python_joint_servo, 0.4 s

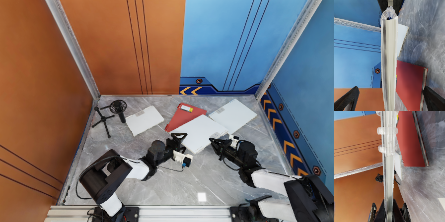R joints 15 75 13 47 -24 96, 309 -145 138, 74 63 -22, -29 1 -96, 9. L joints -42 95 28 57 11 79, 299 -7 142, 59 -78 -18, -28 0 -96, 94. Camera -111 77 890, 63 0 -77, 0 -100 0
right.servo_j([0.266, 1.308, 0.233, 0.829, -0.427, 1.669])
right.gripper.move(0.009)
left.servo_j([-0.735, 1.659, 0.496, 0.986, 0.192, 1.376])
left.gripper.move(0.094)

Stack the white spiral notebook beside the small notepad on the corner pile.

right.servo_j([0.265, 1.304, 0.232, 0.830, -0.430, 1.670])
right.gripper.move(0.004)
left.servo_j([-0.731, 1.660, 0.492, 0.985, 0.195, 1.371])
left.gripper.move(0.033)
